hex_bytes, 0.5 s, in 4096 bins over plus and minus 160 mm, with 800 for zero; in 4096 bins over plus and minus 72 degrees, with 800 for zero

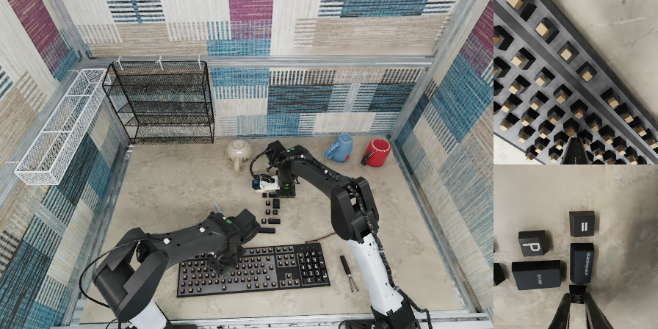R 119 880 569, 1 99 13, 4 -13 99, 14. L -72 870 298, -2 100 -2, 66 3 75, 0. Camera 899, -1 78 63, 100 2 0

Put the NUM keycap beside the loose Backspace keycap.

8077F1809801802807AFC800800800800800800FFF
